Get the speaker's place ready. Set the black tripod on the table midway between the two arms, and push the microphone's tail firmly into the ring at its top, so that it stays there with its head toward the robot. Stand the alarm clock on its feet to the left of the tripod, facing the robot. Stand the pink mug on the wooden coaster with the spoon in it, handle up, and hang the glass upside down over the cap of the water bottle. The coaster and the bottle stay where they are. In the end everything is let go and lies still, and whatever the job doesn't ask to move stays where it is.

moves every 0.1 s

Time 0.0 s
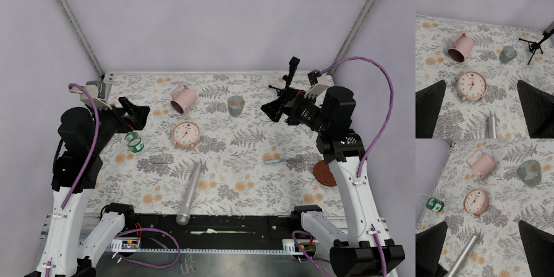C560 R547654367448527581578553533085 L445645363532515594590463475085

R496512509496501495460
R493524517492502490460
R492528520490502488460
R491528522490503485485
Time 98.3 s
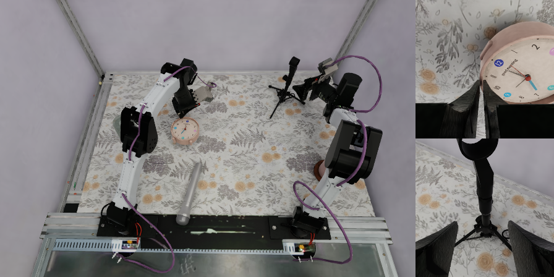C560 R588689422448513585585501552059 L471717405516598506531501405003

R500494511502503500500 L503492498
R500494511502503500500 L502495498
R500494511502503500500 L502497497
R500494511502503500500 L501497498
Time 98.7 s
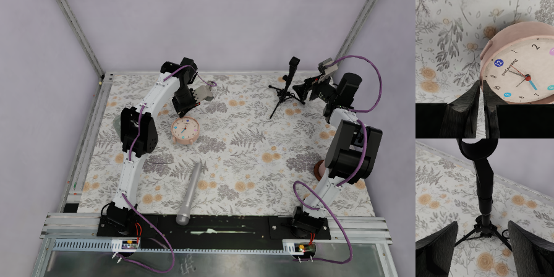C560 R588689422448513585585501552059 L471716404516598506532501405003

R500493511502503500500 L501497499
R499494510502503499500 L502497499
R499496506 L502497499
R500497504 L502497500
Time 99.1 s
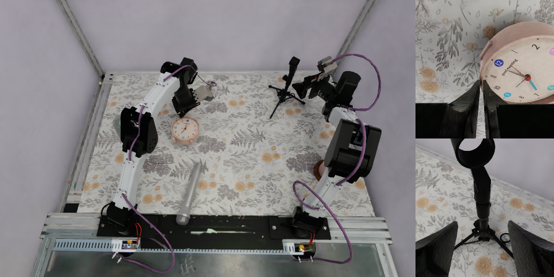C560 R588688424449512585586500551059 L471716404516599506532501405003

R501497504 L502497500
R501497503 L502497500
R500497503 L502498499
R500497503 L502498499
R500497503 L502498499
R500497503 L501499499
R500497503 L501499499
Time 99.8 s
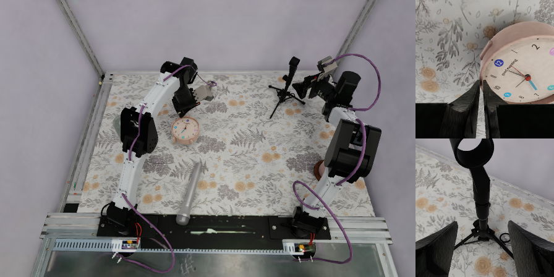C560 R588688424450512586586500551059 L471716404516598506532501405003

R500497503 L501498499
R500497502 L501498499
R501498502 L501499499
L501499499
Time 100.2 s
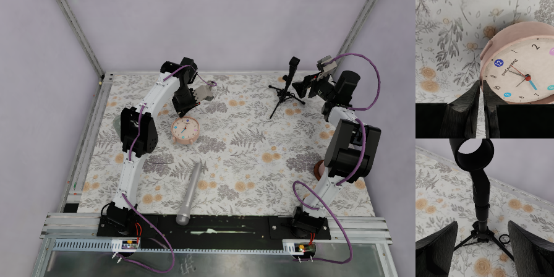C560 R588688425450512586586500550059 L471716404516598506532501405003

L501498499
L496480500508499499498
L491462500516497499498
L485445500524496499498
L483425505532495499498
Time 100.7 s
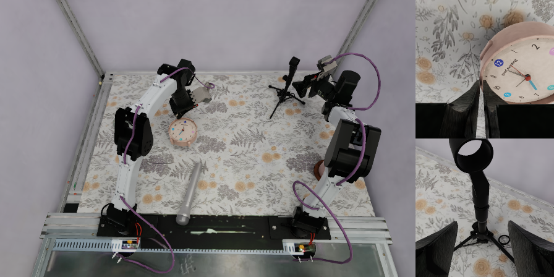C560 R588688425450512586586499550059 L468712401515598512534507406003

L485422513537495498498
L485432515537495498498
L484455515535494499498
L483471515533494500498
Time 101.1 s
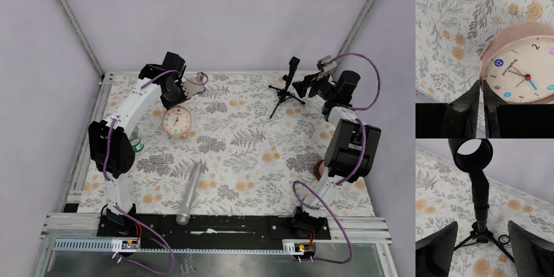C560 R588688425450512586586499550059 L463695400516590540537532413003

L483482518535494500498
L485483521538494499498
L485482524541494498498
L486478527543494497498
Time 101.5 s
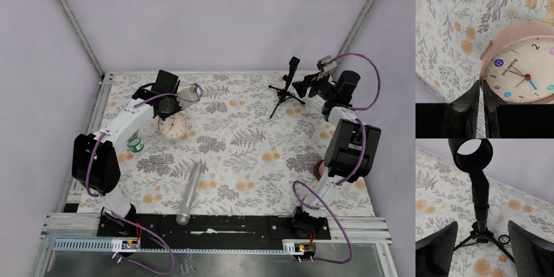C560 R588688425450512586586499550059 L457699399513580559540550423003

L487474529544494497498
L487471529545494497498
L485469527546494497498
L484467525546493497498
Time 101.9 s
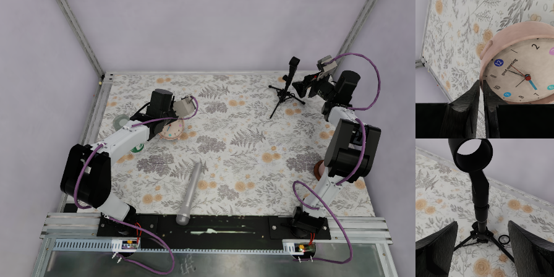C560 R588688425450512586586500550059 L453704400512562577543567439003

L483464524547493497498
L482459523548492497498
L481458521548492496498
L480462517545492496498
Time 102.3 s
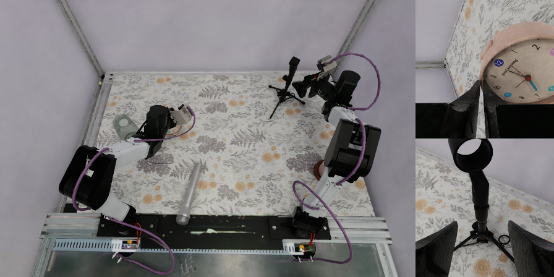C560 R588688425450512586586500550059 L451706403511537592544581462002

L482471515540492496498
L482479511535492497500
L482481505526493497500
L483484501520494498500
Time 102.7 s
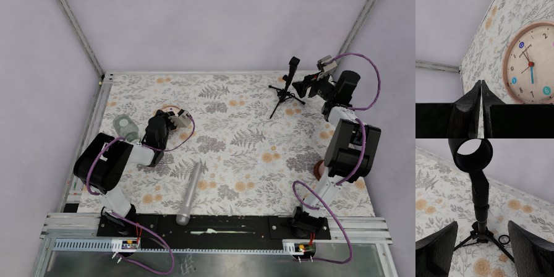C560 R588688425450512586586500550059 L449707407510516598546586481000

L484483499517494497500
L485489498514495498500
L485498496509495499500
L485500495507495500500
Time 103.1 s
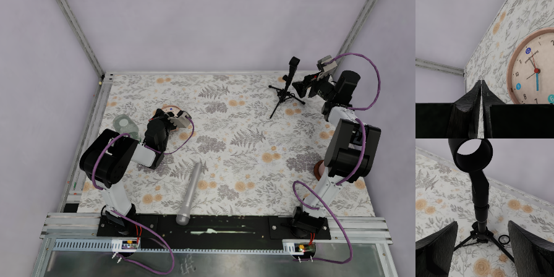C560 R588688425450512586586500550059 L449707407509509599548587488000

L486498496507495500500
L486500496506495500500
L486500495505495500500
L486499494505495500500
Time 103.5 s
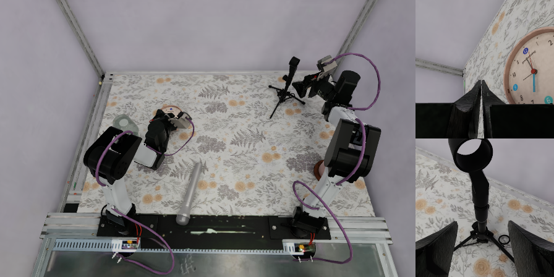C560 R588688425450512586586500550059 L449709408509508599549587489000

L486498494506495500500
L486498494505495500500
L486497494505495500500
L486494494505495500500
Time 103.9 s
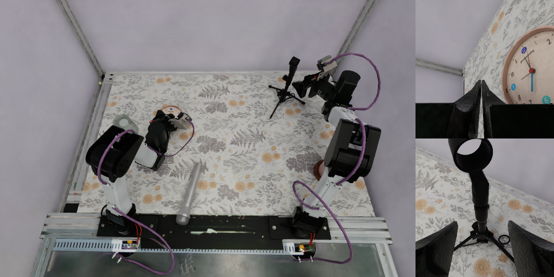C560 R588688425450512586586500550059 L449710408509507599549587489000

L486493494505495500500
L486495494504495500500
L486495494504495500500
L486495494504495500500
L486495494504495500500
L486495494504496500500
L486495494504496500500
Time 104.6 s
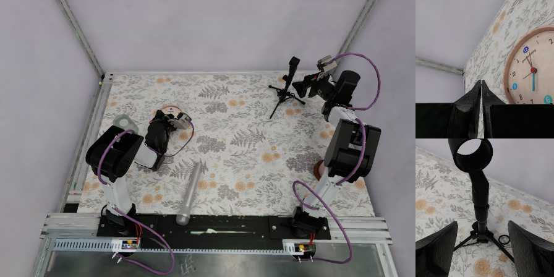C560 R588688425450512586586500550059 L448710407509506599549587490000

L488495495504496500500
L490493496504496500500
L491493496504497500500
L492494496504497500500
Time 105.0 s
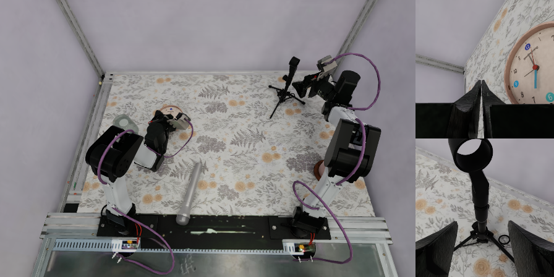C560 R588688425450512586586500550059 L448710407508506600549587491000

L492494496504497500500
L492494497504497500500
L492495497503497501500
L492495496503497501500
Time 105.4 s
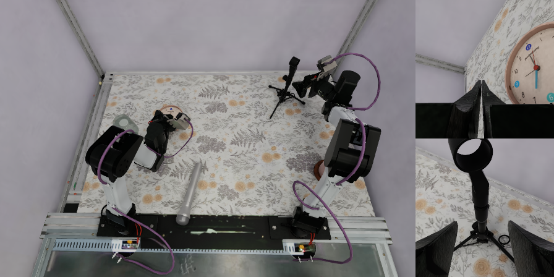C560 R588688425450512586586500550059 L448709407507506600549587491000

L492495496503497500500
L493495496503498500500
L493495497503498500500
L493495496503498500500
L493495496503498500500
L493495497503498500500
L493495496503498500500
L493495496503498500500
L492496498496495497527
L491497500489492493527
L490496502484489489523
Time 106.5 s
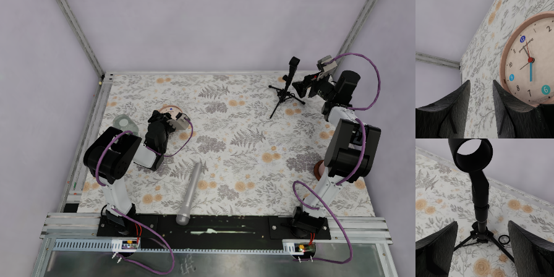C560 R588688425450512586586500550059 L447712407505514599550585486026

L492489505483487486500
L491493504480486486500
L490504500476486487500
L488511498473486487500
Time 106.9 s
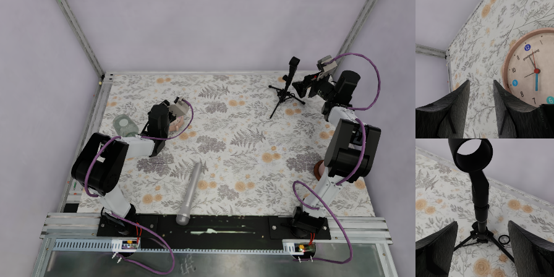C560 R588688425450512586586500550059 L447707410499527596561577479027

L487511496473486487500
L486508495474485487500
L488506495475486487500
L491508495474487486500
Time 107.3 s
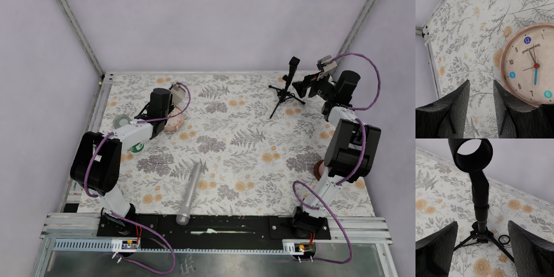C560 R588688425450512586586500550059 L445706412491551585573561470027

L492513495473488486500
L493517493471488487500
L493517490471488487500
L495514490472488487500
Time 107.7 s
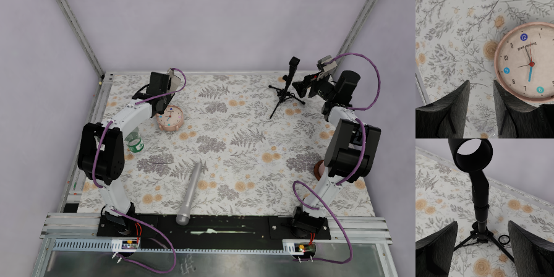C560 R588688425450512586586500550059 L444707414491571569583544466027

L495511490473488486500
L495510490473488486500
L495509490472489486500
L496509488472489486500
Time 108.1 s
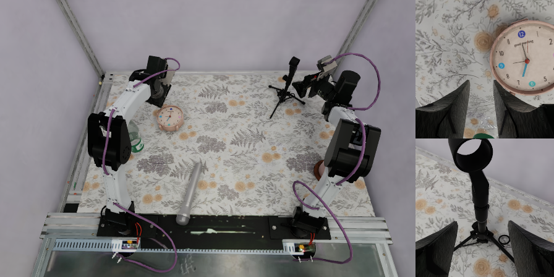C560 R588688425450512586586500550059 L442708416493586551591526467027

L496508487472489486500
L497509485473490487500
L498510484474491488500
L499513484478492490500
